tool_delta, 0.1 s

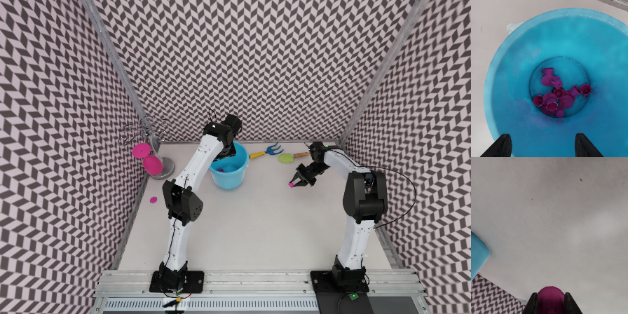R 262 796 492, -54 84 -3, 63 38 -67, 22. L -78 652 553, -16 90 41, 94 1 34, 52. Camera 887, -2 77 64, 100 2 0

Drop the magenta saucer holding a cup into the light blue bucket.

R463478519508473505494 L500506505497500497501
